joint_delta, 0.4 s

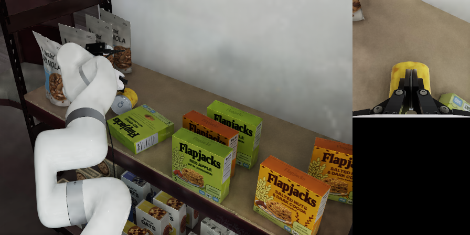R joints 48 40 -134 -32 59 31, 588 512 89, 71 11 -70, 34 -92 20, 0. Camera -213 -326 744, 66 50 -56, 60 -80 0

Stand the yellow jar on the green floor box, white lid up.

R513415627443475583568
